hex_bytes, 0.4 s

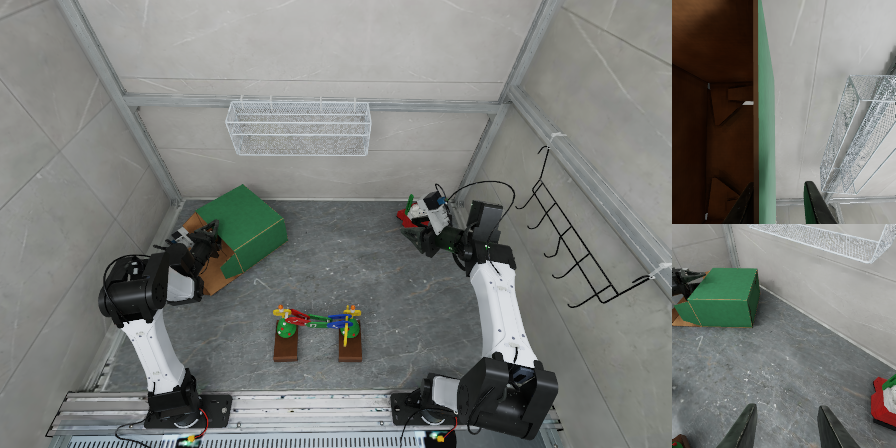R 203 576 484, -66 38 65, 70 0 72, 40. L -369 740 614, 25 -3 97, 0 -100 -4, 33. Camera 876, 2 76 65, 100 -2 0

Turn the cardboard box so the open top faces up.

80080080080080080093A80180285F8077FD7FBD24
